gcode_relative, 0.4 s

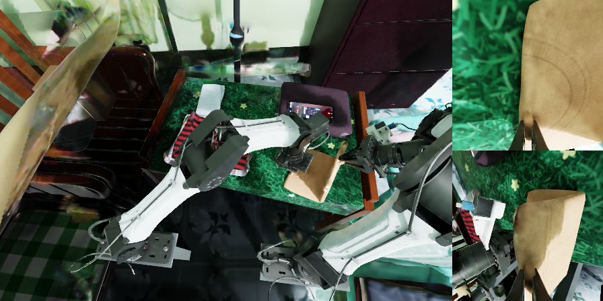R 282 -338 139, 26 57 -78, -35 -70 -62, 9. L 291 -223 25, -4 -23 -97, -46 -86 22, 9. Camera -17 -60 686, 48 10 -87, 11 -99 -5

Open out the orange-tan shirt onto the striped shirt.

T1 G91 G1 X-7.4 Y-3.3 Z-2.0 A4.2 B-2.0 C0.3 S0.0
T2 G91 G1 X15.9 Y43.0 Z52.4 A-0.2 B0.2 C-0.3 S0.0
